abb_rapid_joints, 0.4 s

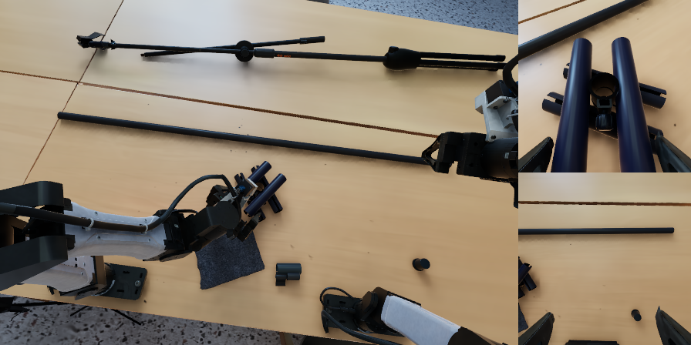R joints -13 77 98 -84 -7 -12, 273 -352 316, 47 1 -88, 2 -100 0, 92. L joints -64 92 27 25 -22 -16, 219 12 48, 66 -47 -59, -59 -81 -1, 92. Camera 2 -2 716, 42 -2 -91, 12 -99 8
T_ROB_R: MoveAbsJ [-13.3,76.8,98.2,-84.3,-6.5,-12.3], vmax, fine, tool0;
T_ROB_R: g_MoveTo 91.8;
T_ROB_L: MoveAbsJ [-63.9,92.2,27.2,25.1,-21.9,-16.5], vmax, fine, tool0;
T_ROB_L: g_MoveTo 91.8;

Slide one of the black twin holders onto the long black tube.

T_ROB_L: MoveAbsJ [-63.8,92.2,27.1,25.2,-21.7,-16.5], vmax, fine, tool0;
T_ROB_L: g_MoveTo 51.8;
